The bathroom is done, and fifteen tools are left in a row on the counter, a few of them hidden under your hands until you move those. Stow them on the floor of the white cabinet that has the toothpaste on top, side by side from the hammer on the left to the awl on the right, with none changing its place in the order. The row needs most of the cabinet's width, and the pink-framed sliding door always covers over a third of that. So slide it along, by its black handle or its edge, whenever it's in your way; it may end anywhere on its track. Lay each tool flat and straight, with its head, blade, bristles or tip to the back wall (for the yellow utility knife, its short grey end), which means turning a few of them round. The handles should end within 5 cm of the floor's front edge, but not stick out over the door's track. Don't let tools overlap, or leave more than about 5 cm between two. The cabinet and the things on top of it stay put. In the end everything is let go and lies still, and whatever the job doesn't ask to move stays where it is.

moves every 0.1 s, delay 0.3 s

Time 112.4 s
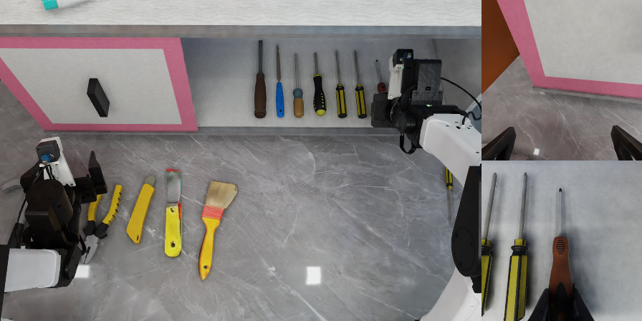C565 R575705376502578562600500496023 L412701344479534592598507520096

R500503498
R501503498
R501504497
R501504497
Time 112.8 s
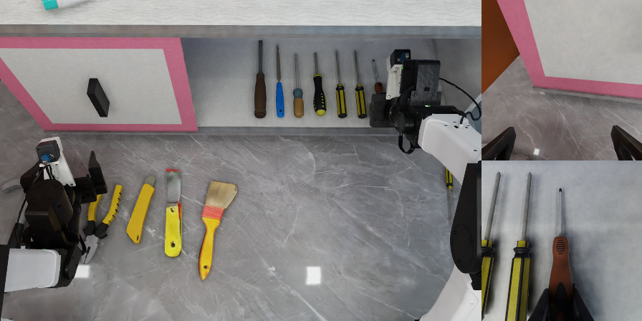C565 R574705377500578563600501498023 L412701344479534592598507520096

R501504497
R501503498
R501502498
hold
hold
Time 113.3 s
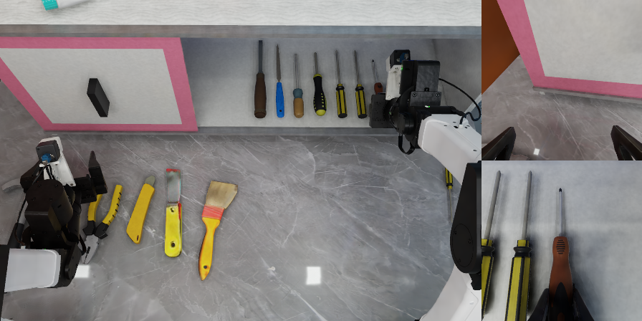C565 R574706377500578562600501499023 L412701344479534592598507520096

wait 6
R500501499500501500514
R500501499500501500514
R501501499500501500512
R501498501
R500497502
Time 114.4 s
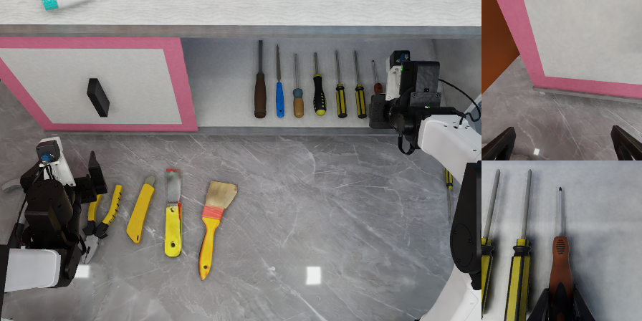C565 R574706376500578562600501499030 L412701344479534592598507520096

R500497502
R500486503504500500500
R500474504506500500500
R500459502510500500500
R500443500514500500500
R500445485513500500500
R499457472510500500500
R499475472506500500500
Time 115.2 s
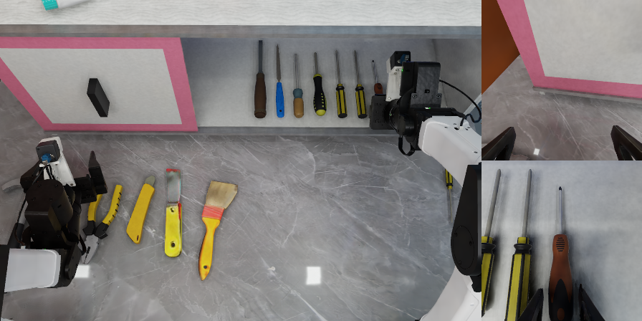C565 R574704376500577564600501498036 L412701344479534592598507520096

R502487469503500500500
R504491467503500500500
R504491473503500500500
R511490476503500500500
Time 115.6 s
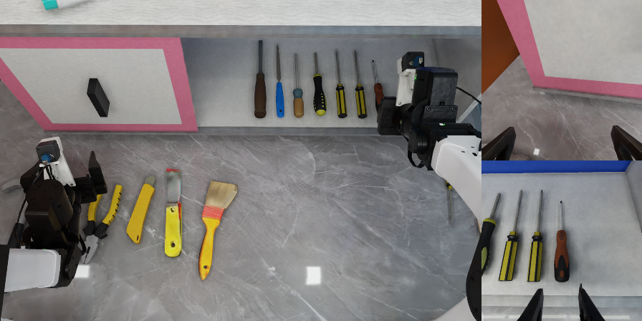C565 R574694368500572569600501498036 L412701344479534592598507520096

R521492479501501499500
R530500474496502500500
R532504474491502500500
R532509476488502501500
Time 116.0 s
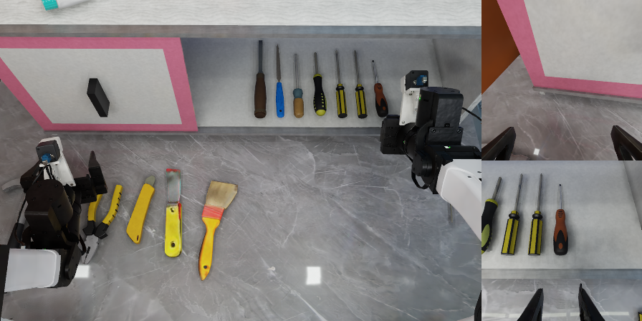C565 R576694358501573569600501497036 L412701344479534592598507520096

R532512476487501501500
R533512479487500501500
R533512482487500501500
R532514484487500501500
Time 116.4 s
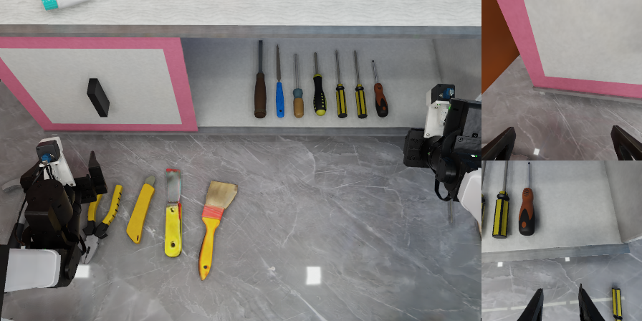C565 R587698351505578562600501491036 L412701344479534592598507520096

R531515483486500502500
R527517485487499502505
R523518487488499502505
R512513491491498502500
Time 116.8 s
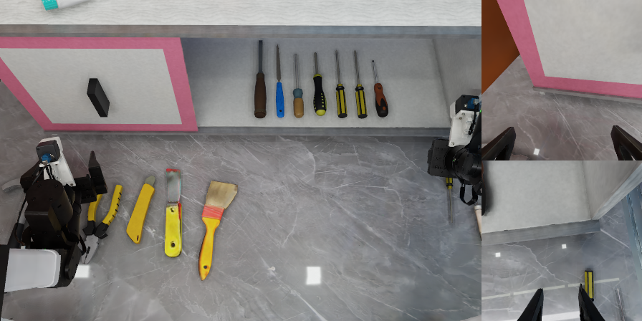C565 R599703345507586551599500485036 L412701344479534592598507520096

R507513493495497502500
R506512496498497501500
R507510498
R505513498
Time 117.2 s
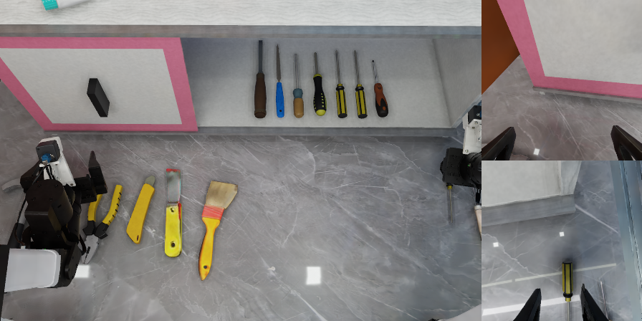C565 R607709341507591541599500483041 L412701344479534592598507520096

R501514498
R500514498
R500511499
R500510499
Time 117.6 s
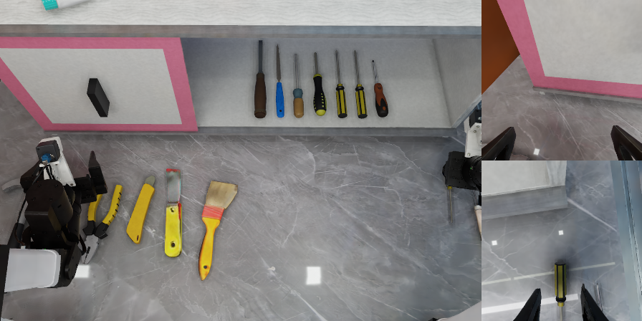C565 R609712341507591540599499484041 L412701344479534592598507520096

R500510500
R499511499
R499510499
R499507499
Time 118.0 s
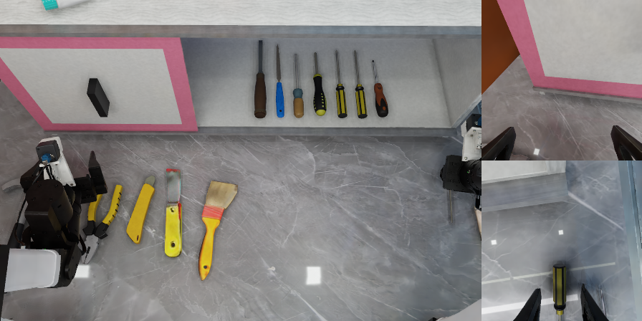C565 R609716340507591540599499484041 L412701344479534592598507520096

R499504499
R499502499
R498502498
R498503497
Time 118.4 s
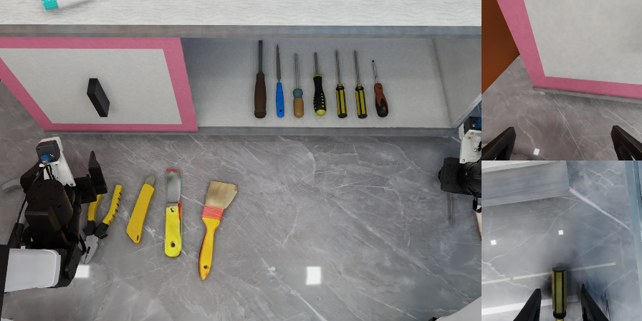C565 R609718341507591540599499484041 L412701344479534592598507520096

R498503497
R498502498
R499502498
hold
hold
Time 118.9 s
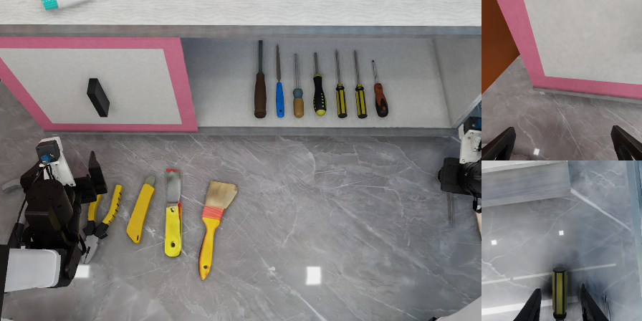C565 R609718341507591541599500485041 L412701344479534592598507520096

hold
hold
hold
R500500499499500500460
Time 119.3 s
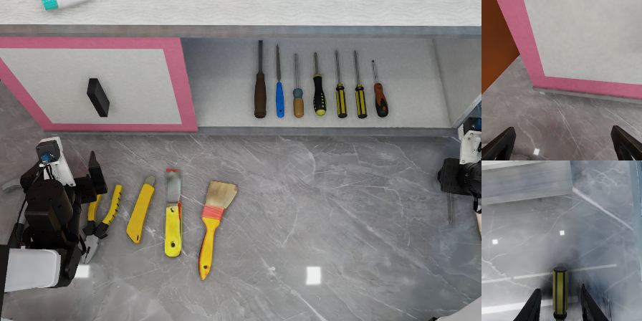C565 R609718340506591541599500486041 L412701344479534592598507520096

R500500499499500500460
R500500499499500500481
R500500500499500500487
R500500500499500500487
R500500500500500500487
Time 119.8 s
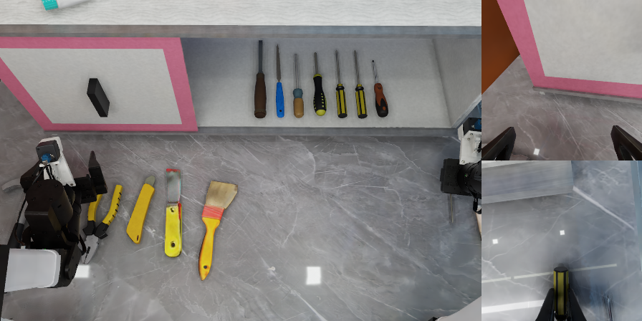C565 R609718340505591540599500486014 L412701344479534592598507520096

R500490500
R500480500
R498470497499500500490
R496460496499500499490
R495460494494500499490
R493466492487500500490
R491478487482501501490
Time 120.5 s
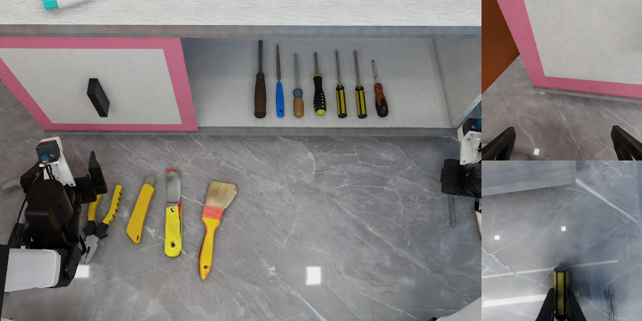C565 R608717338504593536599502486014 L412701344479534592598507520096

R487489482480501502490
R486500477480501502490
R490502480485501501490
R493498485488501500490
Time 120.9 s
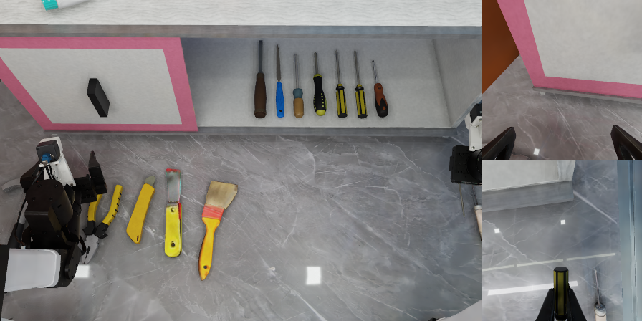C565 R607707338503596528599501486014 L412701344479534592598507520096

R495495490490501499490
R495494493491501499490
R494494493491501499490
R494495491490501500490
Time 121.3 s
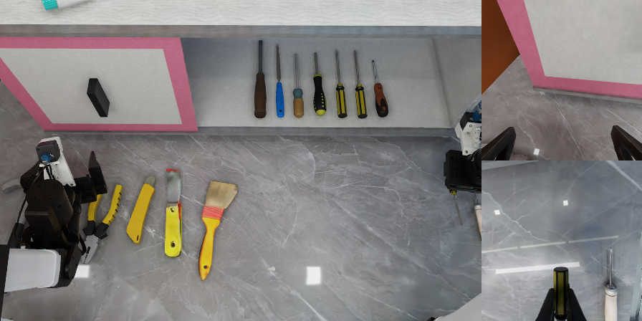C565 R603708332499599512599503486014 L412701344479534592598507520096

R495495493492501499490
R497496496495501499490
R498496497497501498490
R500496500
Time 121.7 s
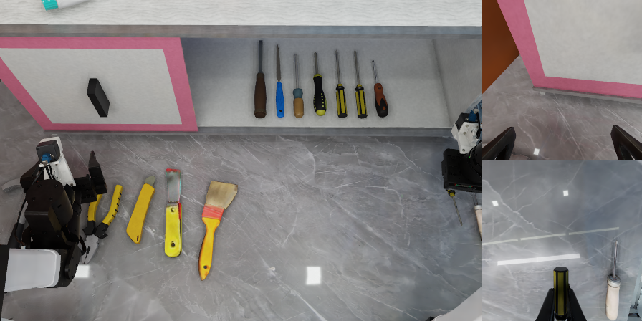C565 R602707331498600504599502486014 L412701344479534592598507520096

R500495502
R500496502
R500496502
R501498501
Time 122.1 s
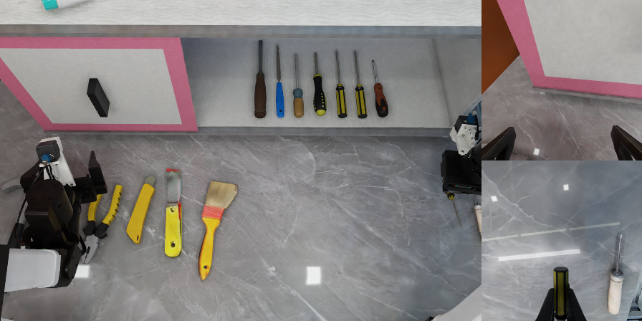C565 R601707329498600500599502485014 L412701344479534592598507520096

R501498500
R501498501
hold
hold
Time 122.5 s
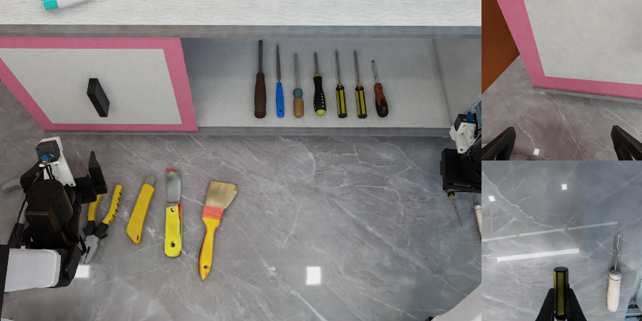C565 R601707329499600500599501485014 L412701344479534592598507520096

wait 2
R500500500501512500490
R500500500501525501490
R500500500501543501490
R500500500501556501490
R500500500501564501490
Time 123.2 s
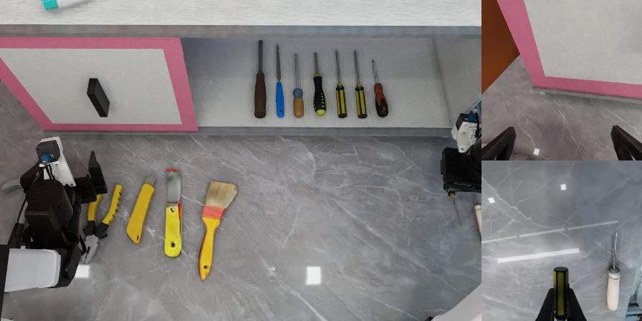C565 R602706330500600500598500480014 L412701344479534592598507520096

R499500500501568501490
R499500500501571501490
R499500499501572501490
R499500499501572501490
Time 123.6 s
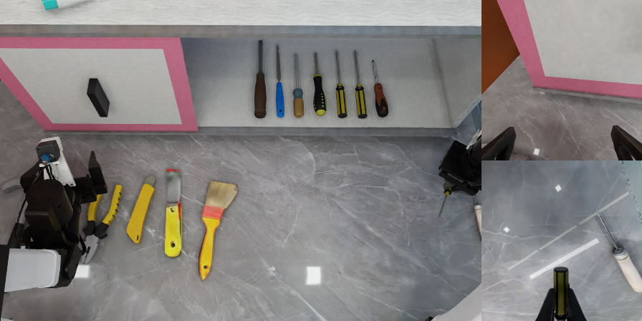C565 R602706330500600500577500436014 L412701344479534592598507520096

R499500499501572501490
R499500499501565501490
R498500498501558501490
R499505498499540494490
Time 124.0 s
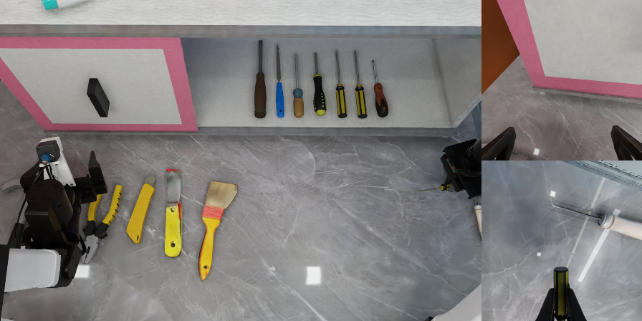C565 R602706330500600500520500402014 L412701344479534592598507520096

R499510498497525487490
R501514497494513481490
R505519495491507477490
R509522493490506476490
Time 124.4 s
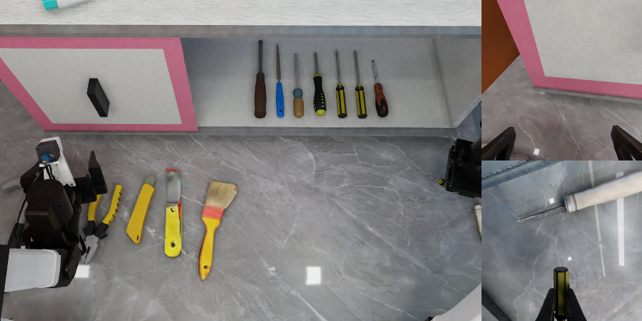C565 R601706330501600499469500405014 L412701344479534592598507520096

R512522492489505475490
R512519491491504479490
R512516492494503483490
R512513492496502487490
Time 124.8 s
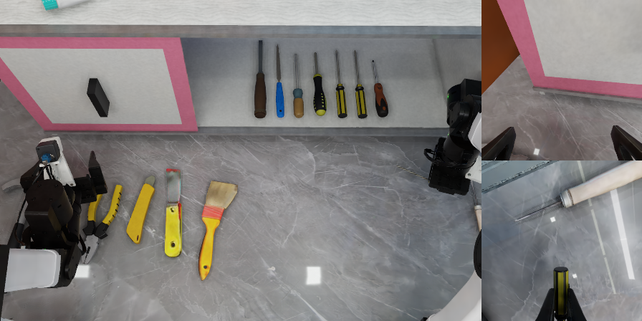C565 R599710331519598492464500407014 L412701344479534592598507520096

R510510492497502490490
R508512493497501493490
R506513493497501495490
R505515492497500496490
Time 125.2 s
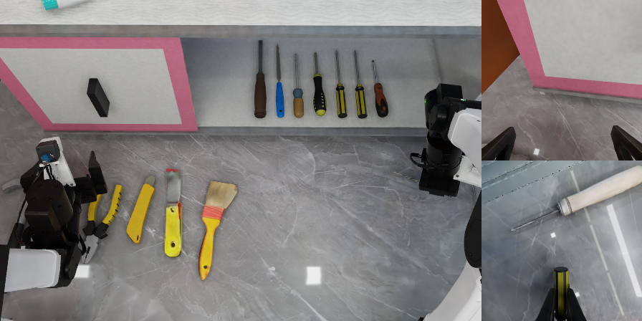C565 R600714331532594487462501408014 L412701344479534592598507520096

R505512492497500496490
R504510492497500497490
R504507493497500497490
R504507492497500497490
